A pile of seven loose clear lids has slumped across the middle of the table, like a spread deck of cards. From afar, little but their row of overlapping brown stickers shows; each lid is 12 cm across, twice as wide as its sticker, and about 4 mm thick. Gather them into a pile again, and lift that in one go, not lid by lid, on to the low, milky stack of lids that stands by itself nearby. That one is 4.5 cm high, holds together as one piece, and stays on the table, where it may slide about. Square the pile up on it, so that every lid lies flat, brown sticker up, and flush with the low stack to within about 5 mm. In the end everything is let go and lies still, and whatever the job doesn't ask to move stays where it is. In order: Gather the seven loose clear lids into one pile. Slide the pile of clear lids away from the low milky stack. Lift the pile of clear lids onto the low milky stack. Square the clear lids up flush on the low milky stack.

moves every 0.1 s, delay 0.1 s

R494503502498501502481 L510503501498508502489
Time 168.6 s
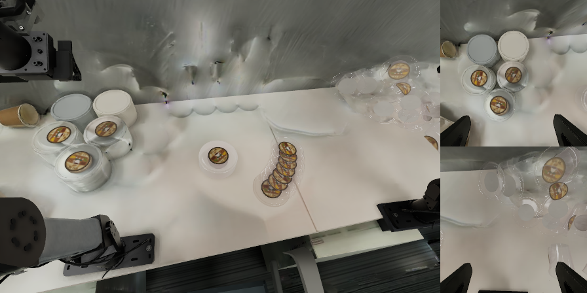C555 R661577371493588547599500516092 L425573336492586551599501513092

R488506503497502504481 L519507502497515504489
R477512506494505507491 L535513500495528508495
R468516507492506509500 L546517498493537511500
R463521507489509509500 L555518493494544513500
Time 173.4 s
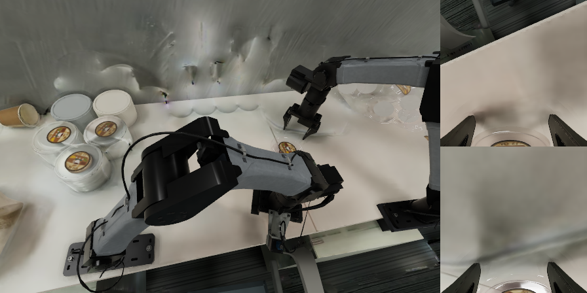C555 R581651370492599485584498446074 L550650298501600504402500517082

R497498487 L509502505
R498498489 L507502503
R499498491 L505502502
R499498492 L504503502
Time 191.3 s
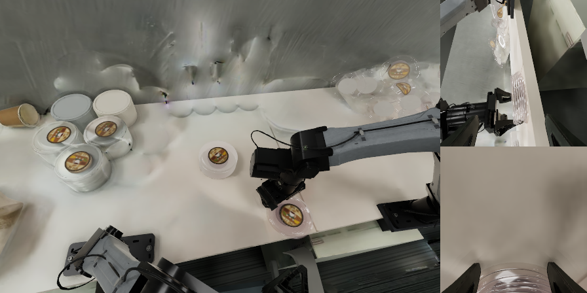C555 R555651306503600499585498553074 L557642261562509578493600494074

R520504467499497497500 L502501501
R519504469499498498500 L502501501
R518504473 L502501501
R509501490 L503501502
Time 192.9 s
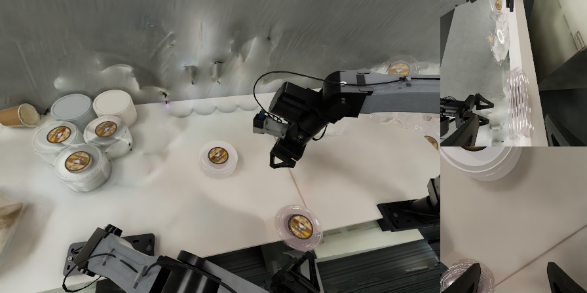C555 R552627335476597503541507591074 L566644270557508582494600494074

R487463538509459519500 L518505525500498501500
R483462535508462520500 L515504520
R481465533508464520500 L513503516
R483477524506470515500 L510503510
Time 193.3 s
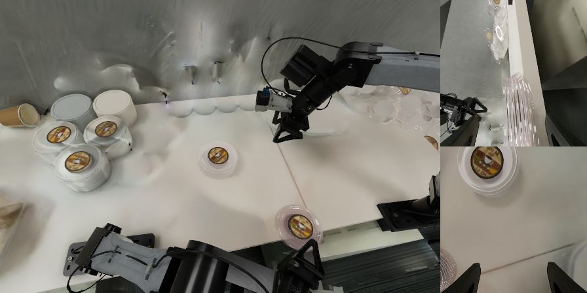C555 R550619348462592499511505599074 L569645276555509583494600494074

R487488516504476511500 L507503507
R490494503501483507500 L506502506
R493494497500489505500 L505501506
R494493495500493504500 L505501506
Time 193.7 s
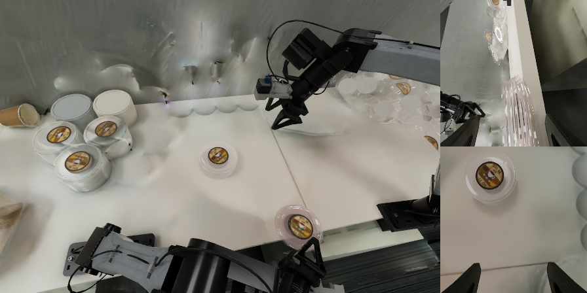C555 R547616356454589494490501599074 L570645276555509583493600494074

R495493495499496504500 L505501506
R496493496499498503500 L505501506
R496494496499499503500 L505501506
R496494497499499503500 L504501506
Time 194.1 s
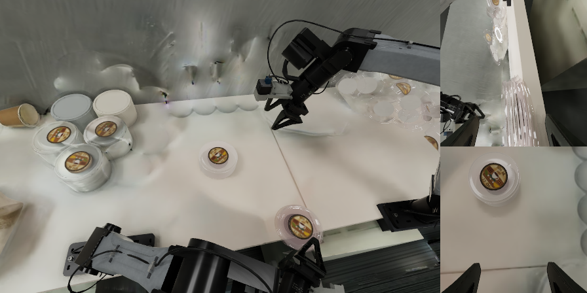C555 R547616355453588493487501599074 L570645277555509583493600494074

R496494497 L503501505
R496494497 L502501503
R496494497 L502501501
R496494497 L502501502
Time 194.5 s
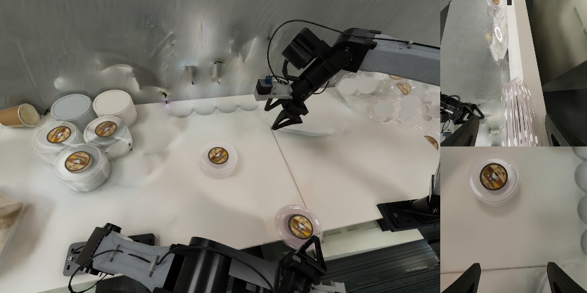C555 R547616355453588493486501599074 L571646277555509583493600494074

R496494497 L501501502
R497494497
R497495498
R498495499
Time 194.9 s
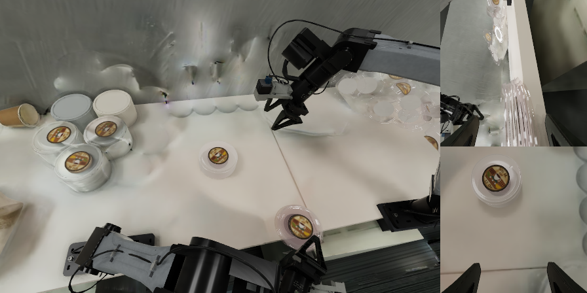C555 R547616355453588492486502599074 L571646278555509583494600494074

R498495499
R498495500
R498495500
R498495500
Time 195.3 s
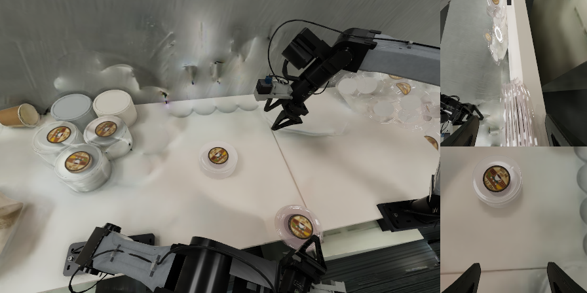C555 R547616354453588491486502599074 L571646278555509583494600494074

R498495500
R498495500
R498496500
R499496500
R499496500
R500496499
R500496499
R500496499 L499499500500500500495
R500496499 L498498501500500500495
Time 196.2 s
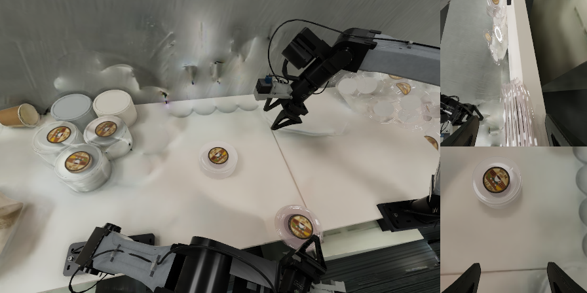C555 R546615355452587492486502599074 L571646278555509583494600494071

R500497499 L498498501500500500491
R500496499 L498498501500500500491
R500496499 L498498501500500500491
R500497499 L498498501500500500491
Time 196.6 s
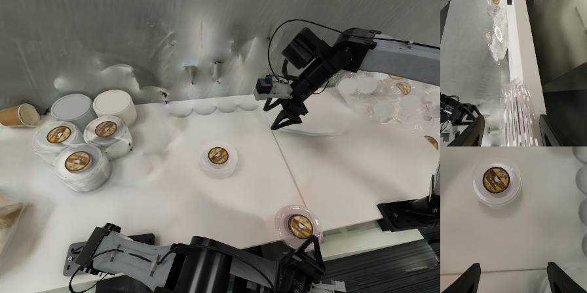C555 R546615355452587492486502599074 L571646278555509583494600493060

R500496499 L498498501500500500491
R500497499 L497499500500500500491
R500497499 L497495500500500501491
R500497499 L497491500501500501491
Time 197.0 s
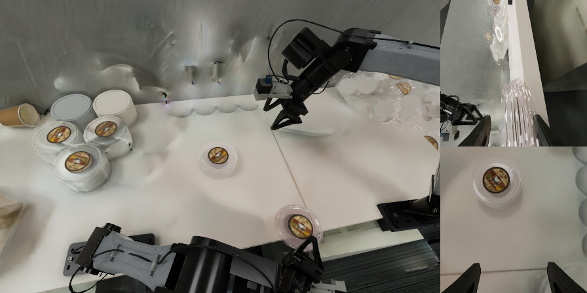C555 R546615355452587492486502599074 L571646278555509583494600493046

R500497499 L497477501500500501491
R500497499 L497463501500500500491
R500497499 L496448502500499498491
R500497499 L496439504499499495491
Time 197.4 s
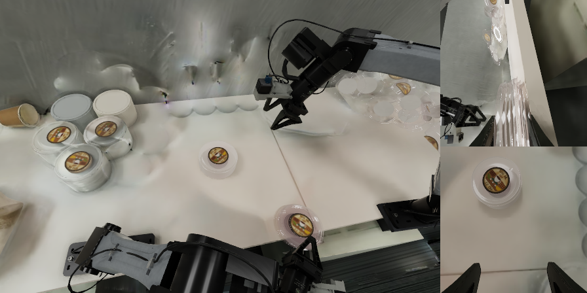C555 R546615355452587492486502599074 L571641278555510583491599495031

R500497499 L486449513499496496491
R500497499 L476462523500494498491
R500497499 L463475536500490499491
R500497499 L455480545500487499495
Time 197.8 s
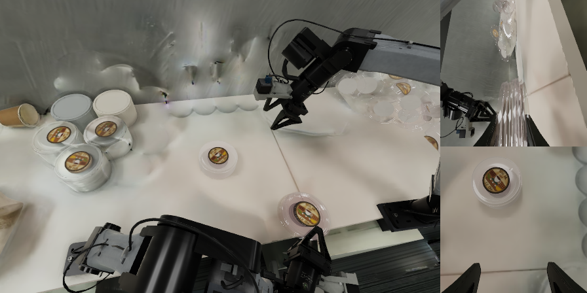C555 R546615355452587492486502599074 L568630283553509585493600494028

R500497500 L449483551500485498495
R501497500 L446484554500484497495
R500497500 L443487556500483496506
R500497499 L441489557500482496500
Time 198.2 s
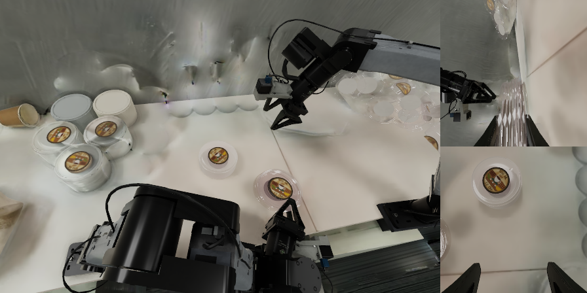C555 R546615355452587492486502599074 L551629302537510592491599493028

R500497500 L445490553500483496500
R501497500 L449490547500485496500
R501497500 L458493537500488496500
R500497500 L464497530500491497500
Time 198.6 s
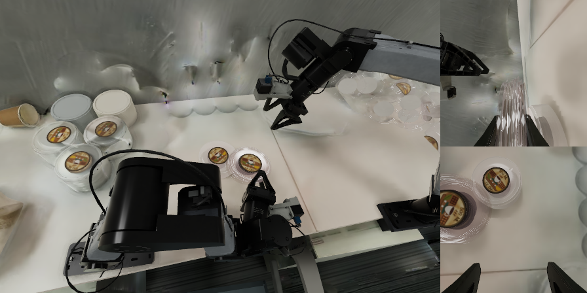C555 R546615355452587492486502599074 L537629318522509597494599492028

R500497499 L473501521500494498500
R500497500 L478505516500496500500
R501497500 L485510508
R500497500 L489517503500500503500
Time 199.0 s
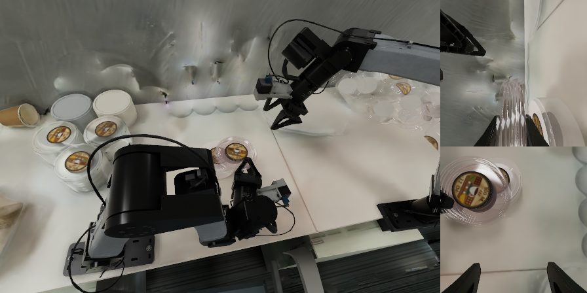C555 R546615355452587492486502599074 L530628327514508599501600492028

R500497499 L491519500500500504500
R500497500 L491517499499500505500
R501497500 L492510499499500505500
R501497500 L493505499
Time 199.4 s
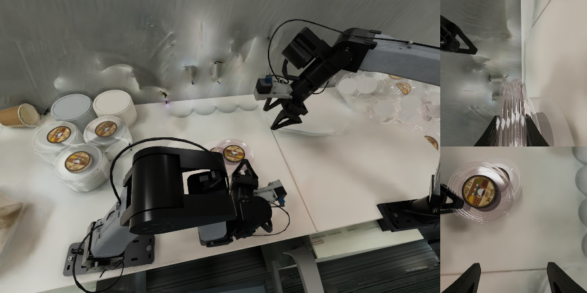C555 R546615355452587492486502599074 L529633328514508599500600492028

R500497500 L493504499
R500497499 L493504498
R500497499 L493504498
R501497500 L493504498
R501497500 L493504498
R501497500 L493504498
R500497499 L493504498
R500497499 L494503499
R500497500 L496501499
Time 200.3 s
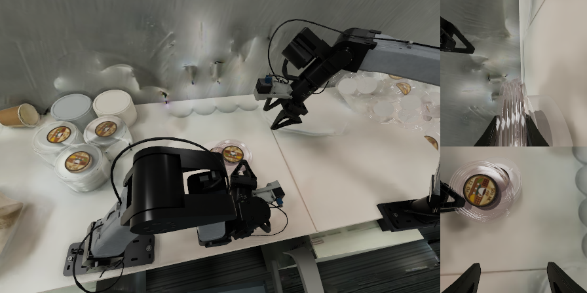C555 R546615355452587492486502599074 L528634327514508599498600492028

R501497500 L496501499
R501497500 L497500499
R500497500 L497500499
R500497500 L497500499
R500497500 L497500499
R500497500 L497500499
R500497499 L498500499
R500497499
R501497500
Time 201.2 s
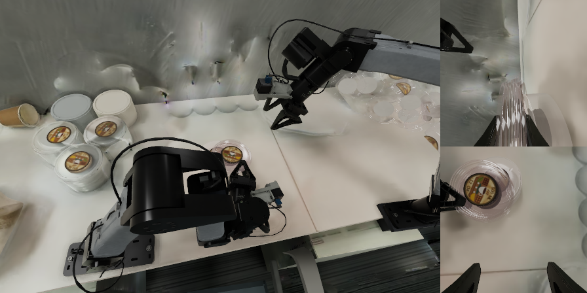C555 R546615355452587492486502599074 L527634327513509599496600492028

R501497500
R501497500
R500497500
R500497499
R500497500
R500497500
R501497500
R500497500 L500498500500500499540
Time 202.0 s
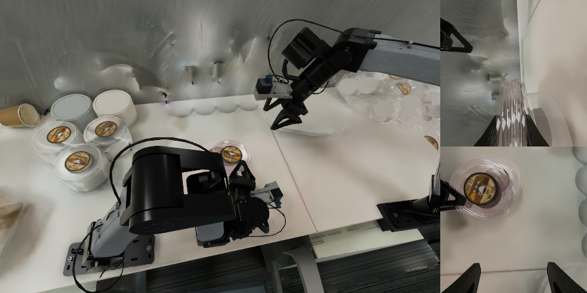C555 R546615355452587492486502599074 L527634327513509599496600492028

R500497500 L500498500500500499540
R500497500 L502495501501500498531
R500497500 L503492501501500497513
R502498498 L507490497501500498506
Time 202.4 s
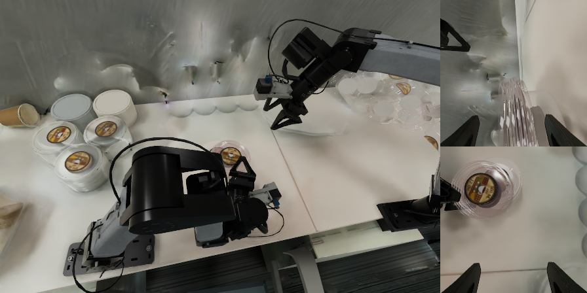C555 R546615355452587492486502599074 L526635327513510599495599491079

R504499497500502500500 L510488493
R508501494500504499500 L518483488500500495500
R514505490499507497500 L527478482500500492500
R518510487499509496500 L532472479498500485500
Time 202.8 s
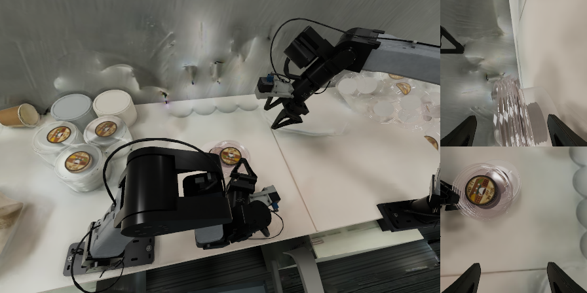C555 R547614354450586493488501599073 L528636324513513598487599489079

R519514484499511495500 L530470479496499481500
R520516481499513494500 L516465480492497473500
R520517480499514494500 L507462481488495465500
R519518480500515494500 L496459483481491454500
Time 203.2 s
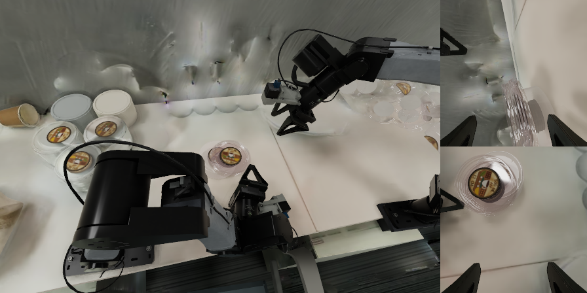C555 R552617349451587497498502600073 L529631317511522597486597480079

R519518481500516493500 L493460483474488446500
R516518482500515493500 L490466486470484440500
R512518484500515494500 L490473489468481439500
R508518484500515494500 L484484496467477445500
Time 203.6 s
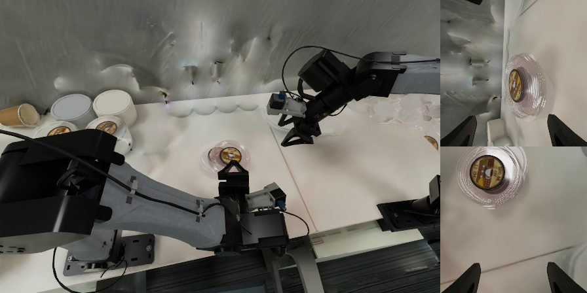C555 R555620342454589503510502599073 L518622313511542590528586457079

R506518483500515494500 L478491502466474450500
R503517480501516494500 L470496508464470455500
R501516479501517494500 L464500509461468458500
R500516478501517494500 L465504509461464462500
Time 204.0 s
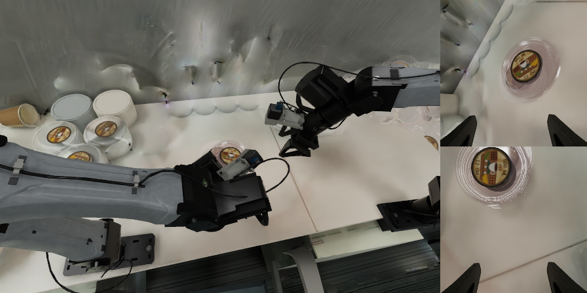C555 R554623334457590506521503598073 L503619317507567574575545452079

R499517479501517494500 L470505508461463465500
R499520482501516494500 L481506514462458466500
R498523484501515494500 L493500522465453465500
R497527490502513494500 L501501534465449466500
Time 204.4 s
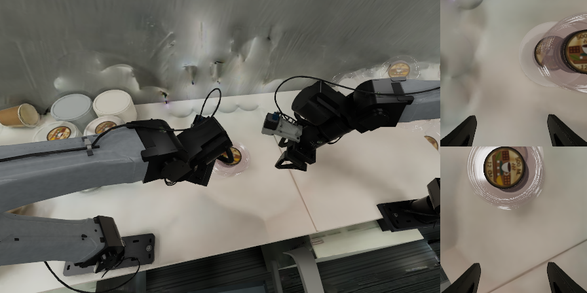C555 R551623326459591511533503594073 L487623322500590545599506489079

R496531494502511493500 L502509540464447468500
R494534500502508494500 L507513542466449469500
R491534503502506495500 L512513540469452471500
R487536504503504496500 L517515535473458474500
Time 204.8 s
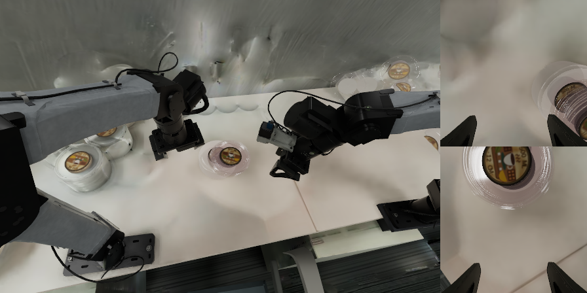C555 R549628324462592513539503592073 L483629332505599513590490543079

R485538504503503495500 L519517532476461478500
R482539503503502495500 L521520527478465482500
R481539504503502496500 L522523526479467484500
R481535504503501497500 L522522522483474487500
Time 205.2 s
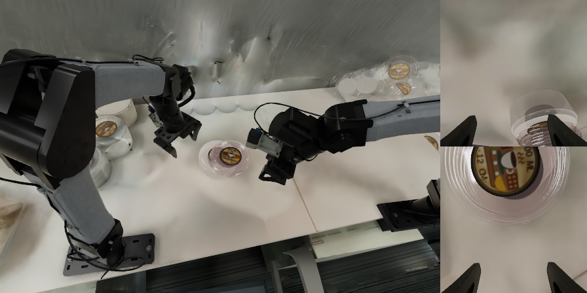C555 R544637325463592514541503591073 L485637340521597491561494579079

R483533504502501496500 L521520519488479490500
R485529505502501496500 L521514515495487492500
R486526506503501496500 L521510514500493494500
R487523507503501496500 L520508509501497495500
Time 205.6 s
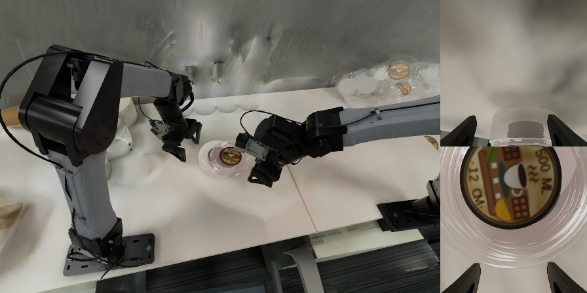C555 R537643326463592514541503591073 L489645343531593483541503591079

R487522508503501496500 L519509504500500497500
R487520509502501496500 L519509501
R487520510502501495500 L518509500
R485519510502501495500 L517507502
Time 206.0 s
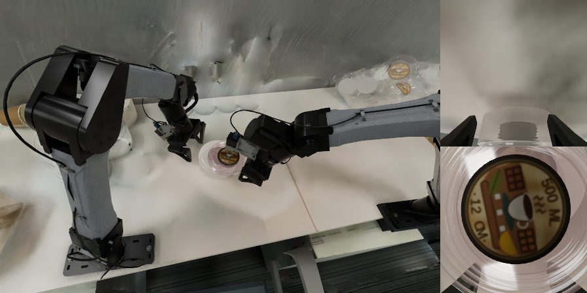C555 R530644327462591514541503591073 L493646343532593484540502592079

R483520509502501495500 L517506502
R483520509502501495500 L516506503
R485521510502501495500 L516505503500501497500
R490521509502501494500 L515504505501501497500
